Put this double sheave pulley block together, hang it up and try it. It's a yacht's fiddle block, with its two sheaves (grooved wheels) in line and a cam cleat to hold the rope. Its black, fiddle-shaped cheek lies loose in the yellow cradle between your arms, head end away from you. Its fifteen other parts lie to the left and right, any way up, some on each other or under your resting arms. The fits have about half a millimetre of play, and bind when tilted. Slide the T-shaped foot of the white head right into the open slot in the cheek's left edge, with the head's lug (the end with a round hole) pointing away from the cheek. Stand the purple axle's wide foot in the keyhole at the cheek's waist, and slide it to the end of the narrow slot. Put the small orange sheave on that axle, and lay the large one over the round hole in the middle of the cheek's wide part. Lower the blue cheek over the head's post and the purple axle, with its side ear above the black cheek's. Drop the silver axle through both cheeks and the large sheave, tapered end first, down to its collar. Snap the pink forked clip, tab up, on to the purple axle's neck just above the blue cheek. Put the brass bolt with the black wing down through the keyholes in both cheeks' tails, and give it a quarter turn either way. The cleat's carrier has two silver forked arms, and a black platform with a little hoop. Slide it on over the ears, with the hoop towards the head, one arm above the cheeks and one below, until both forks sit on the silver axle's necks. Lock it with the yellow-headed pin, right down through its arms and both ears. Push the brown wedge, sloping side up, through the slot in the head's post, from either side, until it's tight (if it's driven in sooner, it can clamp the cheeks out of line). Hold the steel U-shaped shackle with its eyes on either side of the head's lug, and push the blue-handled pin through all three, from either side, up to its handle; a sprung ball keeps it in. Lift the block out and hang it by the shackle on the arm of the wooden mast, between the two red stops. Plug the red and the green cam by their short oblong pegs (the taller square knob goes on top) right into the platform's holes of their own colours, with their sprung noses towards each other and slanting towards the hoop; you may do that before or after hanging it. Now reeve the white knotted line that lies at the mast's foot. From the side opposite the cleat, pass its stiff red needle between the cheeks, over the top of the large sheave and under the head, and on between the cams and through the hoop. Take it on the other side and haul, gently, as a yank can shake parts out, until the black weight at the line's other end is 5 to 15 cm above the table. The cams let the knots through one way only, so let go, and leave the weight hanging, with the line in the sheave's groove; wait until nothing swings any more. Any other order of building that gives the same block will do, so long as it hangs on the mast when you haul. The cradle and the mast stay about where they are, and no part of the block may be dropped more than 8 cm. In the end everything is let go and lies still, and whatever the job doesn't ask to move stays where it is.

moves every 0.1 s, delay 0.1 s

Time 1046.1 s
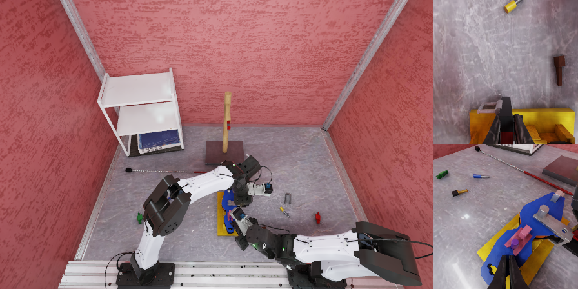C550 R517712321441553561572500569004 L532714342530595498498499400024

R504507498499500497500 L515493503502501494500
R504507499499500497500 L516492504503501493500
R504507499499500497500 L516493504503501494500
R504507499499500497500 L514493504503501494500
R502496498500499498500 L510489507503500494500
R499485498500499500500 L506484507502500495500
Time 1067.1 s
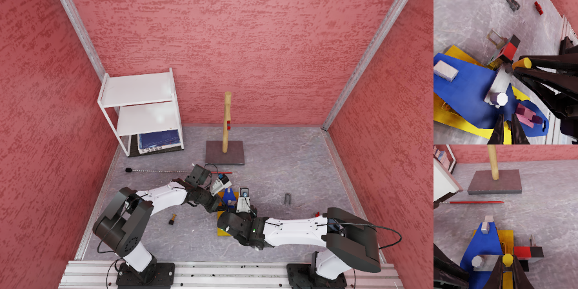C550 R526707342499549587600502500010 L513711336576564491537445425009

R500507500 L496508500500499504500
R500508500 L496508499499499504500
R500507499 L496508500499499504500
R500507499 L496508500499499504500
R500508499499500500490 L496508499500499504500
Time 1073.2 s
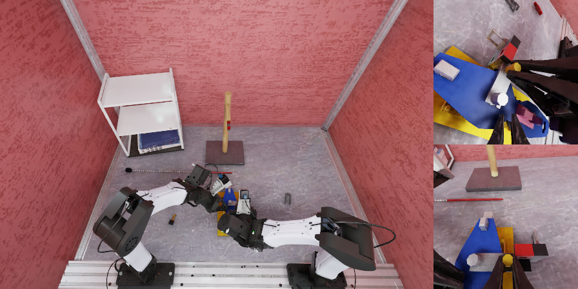C550 R526710342499549587600504499010 L513711336576564491537445425009

R501505500496500498490 L495508499499498504500
R501505500497500498490 L495508499499498504500
R501505500497500497490 L495508500499498504500
R501505500497500497490 L495508500500498504500
R501505500497500498490 L495508499499498504500
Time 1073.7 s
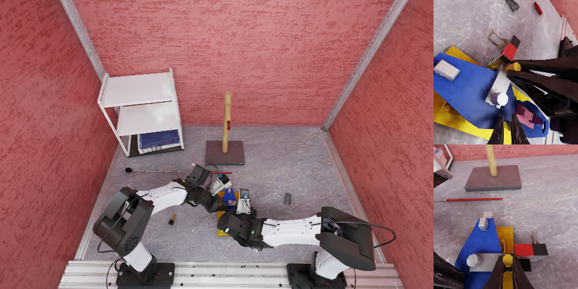C550 R526710342500550586600504498010 L513711336576564491537445425009

R501505500497500498490 L495508499499498504500
R501505500498500498490 L495508499499498504500
R501505500498500498490 L495508500499498504500
R501505500498500498490 L495508499499498504500
R501505500498500498490 L495508499499498504500
R501505500498500498490 L495508500499498504500
R501505500498500498490 L495508500499498504500
R501502500499500499490 L495508499499498504500
R500500500500500500490 L495508500499498504500
L495508500499498504500
L495508500499498504500
R500500500500500500514 L495508500499498504500
R500500500500500500508 L495508499499498504500
R500500501500500500506 L495508499499498504500
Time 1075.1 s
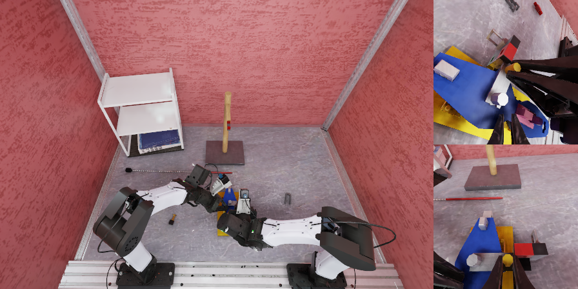C550 R526710341500551586600503499015 L513711336576564491537445425009

R501500504 L495508500499498505500
R500499504 L495508499499498505500
R500499504 L495508500499498504500
R499499503 L495508500499498504500
R498497497 L495508500499498505500
R497494491 L495508499499498505500
R498490485 L498497499500499503500
R499486481 L500485499501500502500
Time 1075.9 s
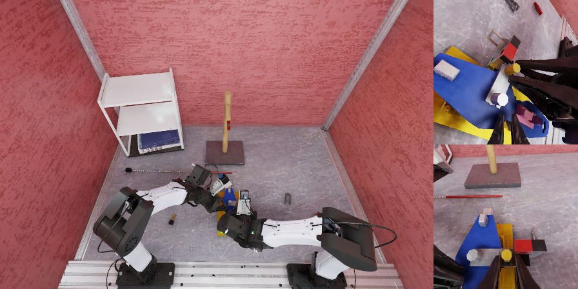C550 R526710339500552585600502499018 L513711336576564491537445425009

R504482480498498499500 L499486500
R508478482496497497500 L499486501
R514482490491494494500 L500487500
R517489496487491491500 L501486500
R520497500484487489500 L489485501501496504500
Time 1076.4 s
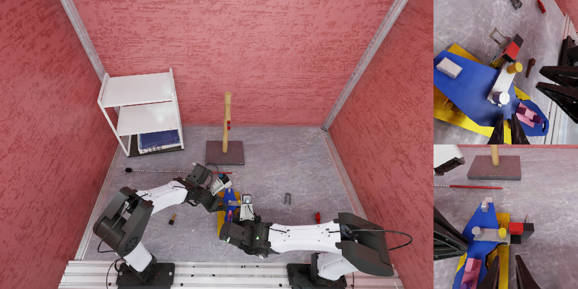C550 R529706332497560580600498506018 L512711336574567491540446426009

R521500500482484488500 L476484502500491509500
R521504497481480488515 L468488501498488512500
R521507495481478489515 L464490503497487514500
R523509494481475491509 L462495502495486515500
R523509493482473493500 L462498501494486516500
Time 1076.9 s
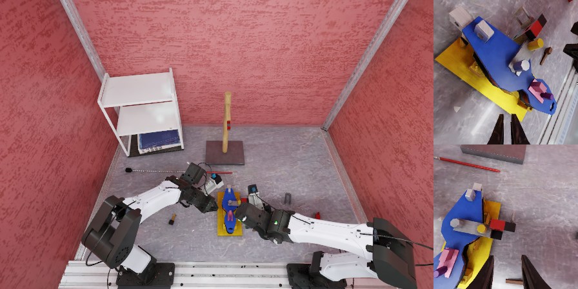C550 R538706334492576564598493520032 L501711335561579497557453433009

R523508493484471498500 L462497501495486516500
R522507492486469501500 L462496501496486517500
R522507492491468506500 L461496502496486517517
R520505492495467509500 L461497502496486517517
R518504493502467513500 L460497502495486517509
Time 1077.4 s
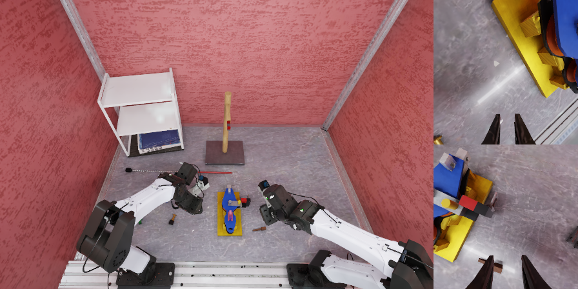C550 R554709334475587543589503546033 L482715334534594497580469449025

R515500496508467515500 L460498502495486518500
R510498497514470515500 L463498502495487517500
R503494500518473514500 L467500501495489515500
R498491502520476513500 L473501501495490513500
R493490504516481509500 L484500502497493507500
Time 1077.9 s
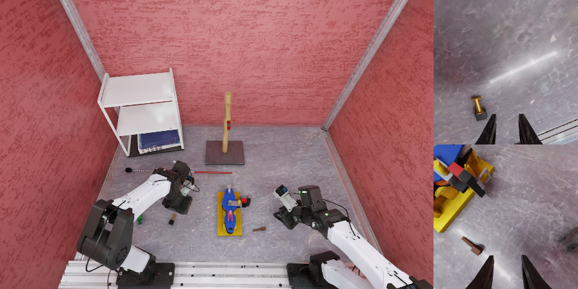C550 R564713332453579540575511565033 L466717334510599494592489462025

R494490505516485507500 L488499503498494505500
R496490505515488506500 L491498504499494504500
R499493504514491505500 L491498504499494504500
R500493505513493504500 L493498505499494503500
R498493505512493504500 L495498505500495502500
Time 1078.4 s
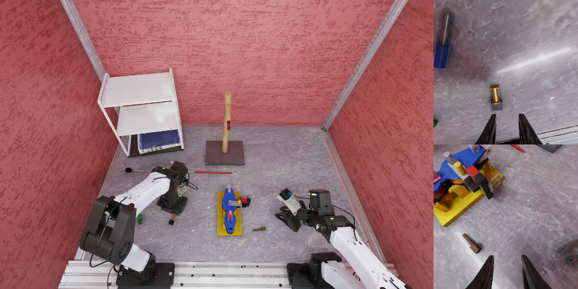C550 R565712332445571544568508573033 L460718333500600491594497466025

R499493505512493504500 L496498505500495501500
R500493505511494503500 L496498504500495501500
R500493504511494503500 L495499504499495501500
R498493504510494503500 L498499504499495500500
R497493503508495502500 L502498505500496499500
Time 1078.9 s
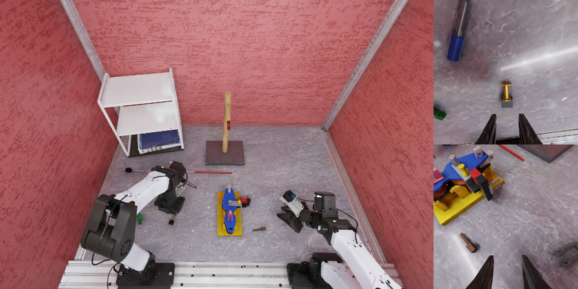C550 R566712332442566547566505575033 L456719333495599489595502469025

R496494503506496501500 L505497505501497498500
R496494503506496501500 L506496506502497497500
R497495503505497501500 L506497505501497497500
R497495503505497501500 L506497505501497496500
R497496503504498501500 L506497504501498497500
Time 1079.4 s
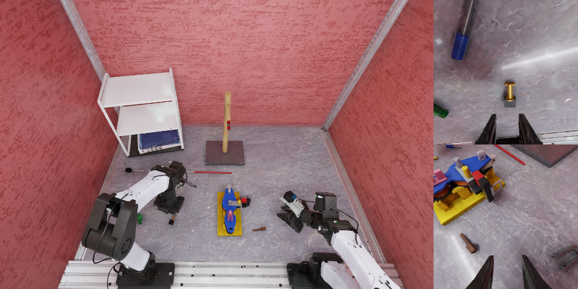C550 R566711333440564548564503577033 L456718334494599489595503470025

R498497502503498501500 L505499502500498497500
R499498501 L504500501
L503500500
hold
hold
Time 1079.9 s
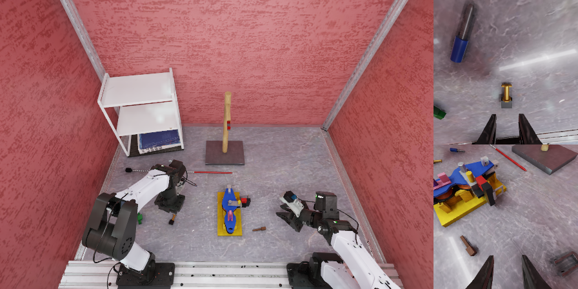C550 R565710333438562549562501578033 L457718334496599489596500472025

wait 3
L500509500501501500500
L501516499
L501518498500502500500
L501520496
L501519497
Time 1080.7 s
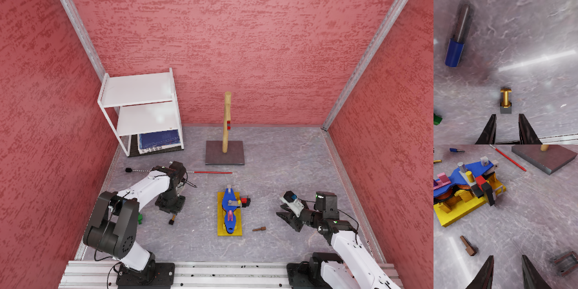C550 R565710333438562549563501578033 L458721334497599489596500472025

L501515497
L500514497
L501513497
L500513496
L500514495
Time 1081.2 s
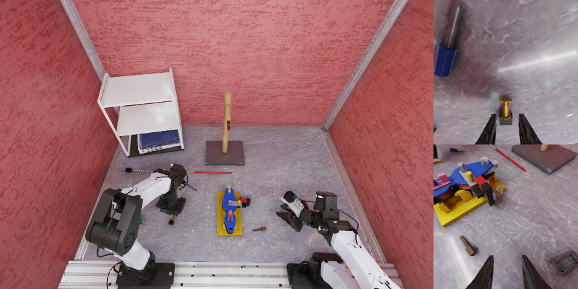C550 R565710333438562549563501578033 L458725334497599489596500472025

L500514495
L500514495
L500511496
L500508496
L500506496
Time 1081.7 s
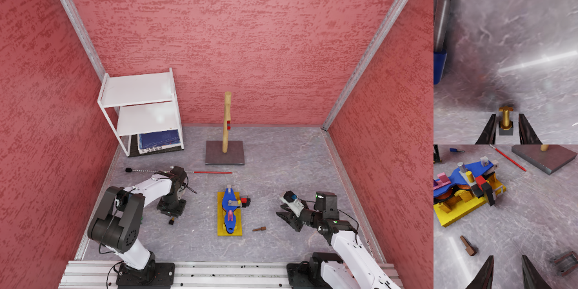C550 R565710333438562549563501578033 L458728334497599489596500472025

L500505495
L500505494
L500505494
L499504495
L500502498
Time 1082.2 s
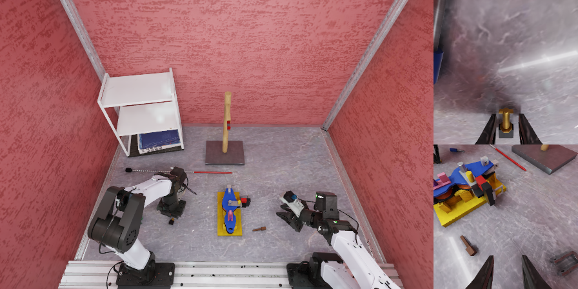C550 R565710333438562549563501578033 L457729333497599489596500472025

hold
hold
L500500500500501500475
L500500499500501500475
L500500499500501501491
